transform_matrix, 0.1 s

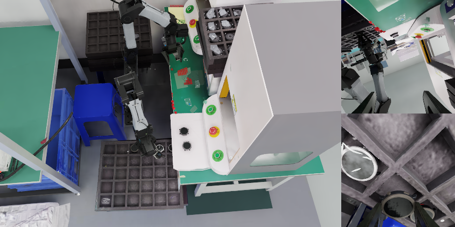R 66 -363 -70, 0 2 -100, -74 -67 -1, 46. L 252 30 149, 9 -96 -28, 93 -2 36, 66. Camera 152 -873 1353, 4 44 -90, 100 -8 0
right matrix: 0.673 -0.740 -0.005 0.066 -0.739 -0.673 0.022 -0.363 -0.020 -0.011 -1.000 -0.070; gripper: 0.046
left matrix: 0.351 0.932 0.091 0.252 0.292 -0.016 -0.956 0.030 -0.890 0.362 -0.278 0.149; gripper: 0.066

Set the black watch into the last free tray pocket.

right matrix: 0.676 -0.737 -0.004 0.067 -0.737 -0.676 0.022 -0.362 -0.019 -0.011 -1.000 -0.073; gripper: 0.039
